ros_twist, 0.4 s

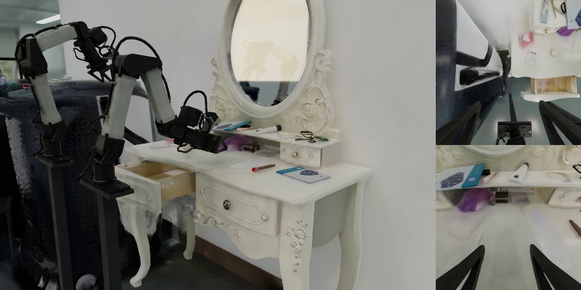R 450 -271 61, 93 -1 -38, -1 -100 0, 71. L 275 271 310, 50 -1 -87, 1 -100 2, 91. Camera -459 -1221 346, 68 71 -21, 72 -69 0

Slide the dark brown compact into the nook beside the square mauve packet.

right_twist: {linear: {x: 0.000, y: 0.000, z: 0.001}, angular: {x: 0.00, y: -0.01, z: 0.00}}
right_gripper: {position: 0.072}
left_twist: {linear: {x: 0.000, y: 0.000, z: 0.000}, angular: {x: 0.00, y: 0.00, z: 0.00}}
left_gripper: {position: 0.092}
